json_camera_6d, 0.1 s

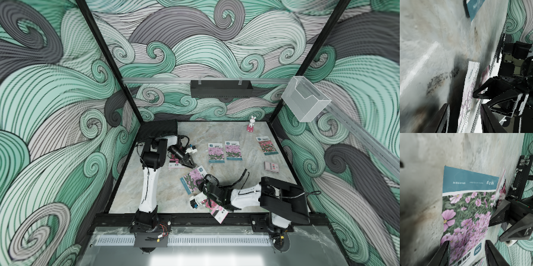R -5 306 745, -57 -6 82, -43 -83 -36, 38. L -48 218 813, 74 68 4, 38 -36 -85, 37. Camera 795, 0 -64 -77
{"right": {"position": [-0.005, 0.306, 0.745], "rotation": [-0.696, 0.560, -0.450, -0.431, -0.827, -0.362], "gripper": 0.038}, "left": {"position": [-0.048, 0.218, 0.813], "rotation": [0.558, -0.642, 0.526, 0.383, -0.362, -0.850], "gripper": 0.037}}

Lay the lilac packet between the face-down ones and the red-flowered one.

{"right": {"position": [0.003, 0.315, 0.751], "rotation": [-0.701, 0.558, -0.443, -0.447, -0.829, -0.337], "gripper": 0.038}, "left": {"position": [-0.048, 0.229, 0.820], "rotation": [0.567, -0.617, 0.545, 0.396, -0.376, -0.838], "gripper": 0.038}}
